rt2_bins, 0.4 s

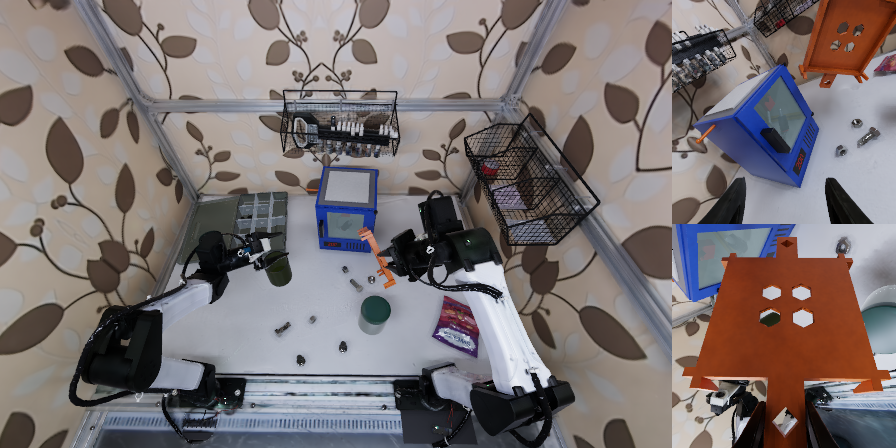R 243 -166 299, 34 56 -76, -67 -43 -61, 26. L 340 113 220, 43 -90 -9, -80 -33 -49, 56. Camera -127 -61 895, 63 2 -78, 1 -100 -2

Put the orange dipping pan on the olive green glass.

0 138 157 140 168 149 137 255 127 121 125 131 120 115 106
